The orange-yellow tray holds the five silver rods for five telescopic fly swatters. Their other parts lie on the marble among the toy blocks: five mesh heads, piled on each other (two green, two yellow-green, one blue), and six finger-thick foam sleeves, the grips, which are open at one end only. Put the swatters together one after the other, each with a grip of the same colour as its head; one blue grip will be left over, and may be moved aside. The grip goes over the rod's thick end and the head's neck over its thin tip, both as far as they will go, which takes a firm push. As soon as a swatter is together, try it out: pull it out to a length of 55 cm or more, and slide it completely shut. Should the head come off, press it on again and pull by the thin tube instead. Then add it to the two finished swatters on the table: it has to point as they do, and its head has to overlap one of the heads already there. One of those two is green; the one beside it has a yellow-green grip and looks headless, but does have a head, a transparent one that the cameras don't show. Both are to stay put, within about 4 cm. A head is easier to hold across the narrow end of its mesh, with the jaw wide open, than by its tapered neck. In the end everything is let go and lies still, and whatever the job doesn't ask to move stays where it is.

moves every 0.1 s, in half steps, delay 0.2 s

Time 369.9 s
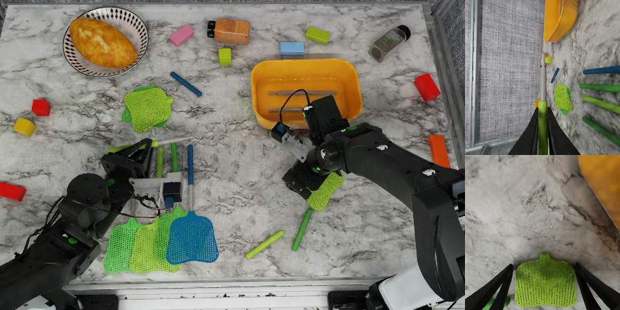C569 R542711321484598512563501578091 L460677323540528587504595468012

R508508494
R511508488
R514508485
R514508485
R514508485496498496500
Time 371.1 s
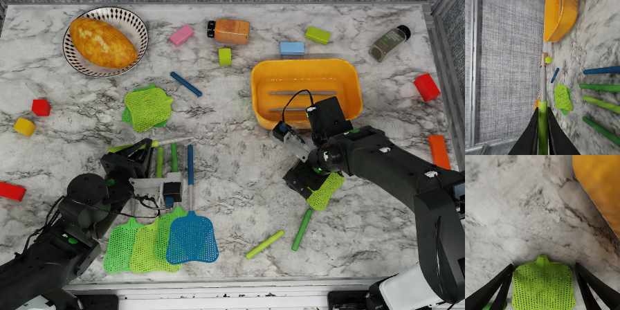C569 R542711322481597515562500578091 L460677323540528587504595468012

R511506485494500495500
R509506484493500496500
R509506484493502496500
R509506484493502496500
R509506484493502496500
R508506486493500496500
R509506484493500496500
R508506486493502496500
R507506487494502497500
R505506488494502497500
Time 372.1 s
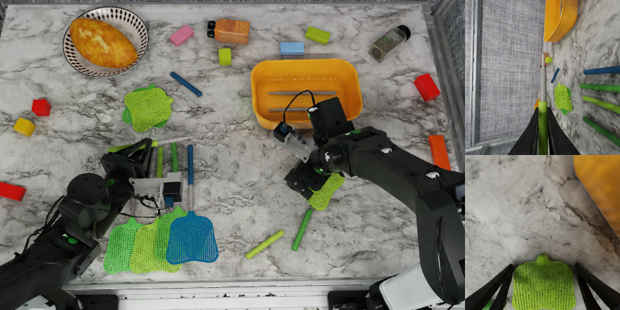C569 R543711322481597515562500578091 L460677323540528587504595468012

R505506488
R504506490
R504506490
R504506490
R504506490
R504506490
R504506490
R504506490
R504506490
R504506490
R507506487
R508506483
R511506483
R512506481
R508504486
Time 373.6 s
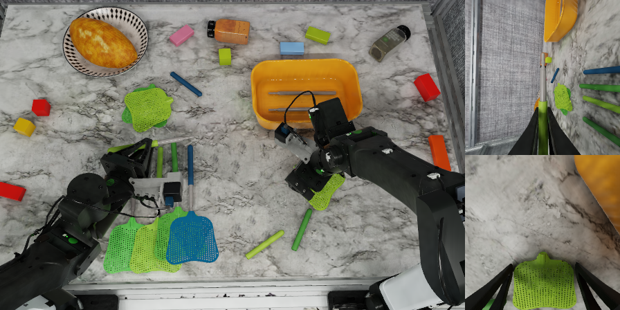C569 R544711321482597514562500578091 L460677323540528587504595468012

R505504488
R501504490
R501504490
R501504490
R500504492
R500504492
R500504492
R500504492
R500504492
R500504492
R500504492
R500504492
R500506492497500500460
R500504492497500500460
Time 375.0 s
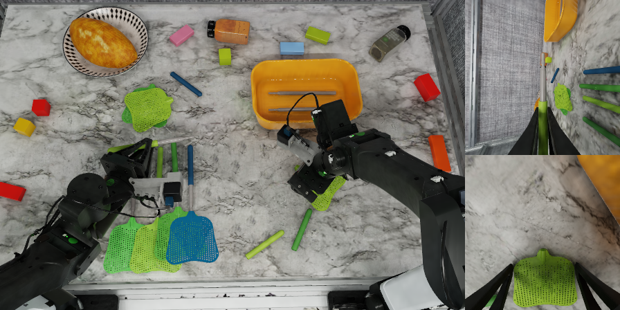C569 R545711320483598514563500578091 L460677323540528587504595468012

R498504493497500500460
R498504493497500500460
R498504493497500500460
R498504493
R498504493
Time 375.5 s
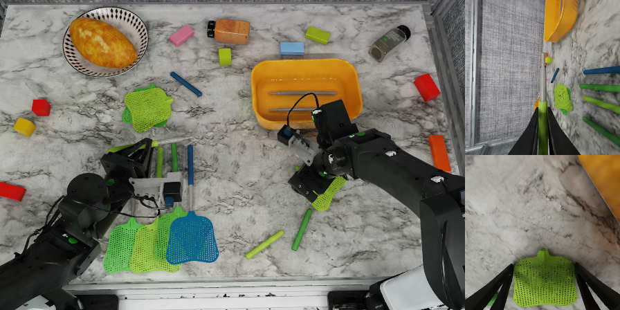C569 R545711320483598514563500578089 L460677323540528587504595468012

R498488493
R498468493497496500490
R487428499499486501490
R469390515504476504490
R424364552515452511490
R383356579525432517490
R349372584522410520490 L507500501499498501490
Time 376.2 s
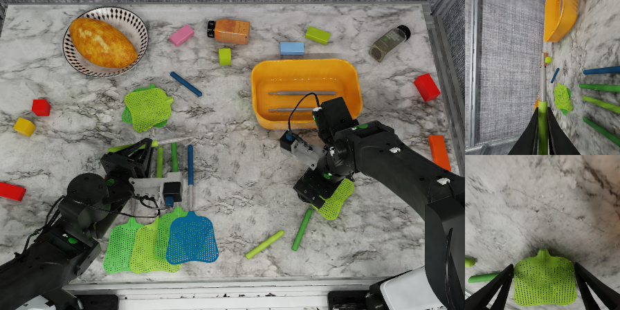C569 R546703315488599502558506581089 L460677323540528587504595468012

R333400574514398521490 L514500502499496501490
R331416564509398519490 L524500506497494500490
R332416557509398519490 L531502507497494500490
R347424538511416521490 L524500509500492500490
R362436522509434519490 L517500508500494500490
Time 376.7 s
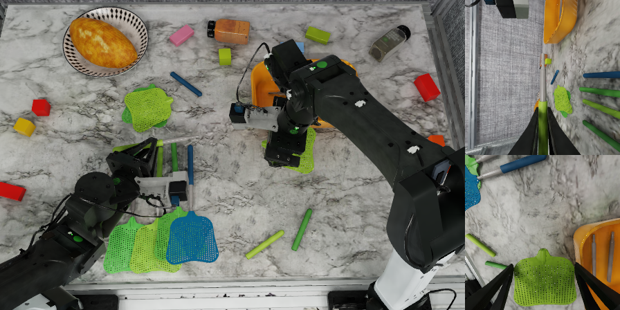C569 R519686331483599495506506600089 L465677323539529587504594467012

R398456501506458517490 L506496505501494499490
R421466500506476517490 L502490504503496497490
R445472501508486518490 L500490503
R452470513512490519490 L501492501
R451470520515492522490 L503492500
